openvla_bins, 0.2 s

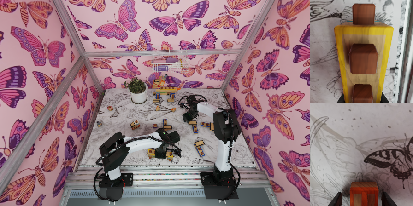R 258 127 1029, -9 48 87, 82 -46 34, 49. L 37 326 831, 0 62 78, -13 78 -61, 31. Camera 908, -2 -62 -79

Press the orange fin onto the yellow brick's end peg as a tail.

127 128 128 127 127 128 128 128 128 128 128 128 128 0
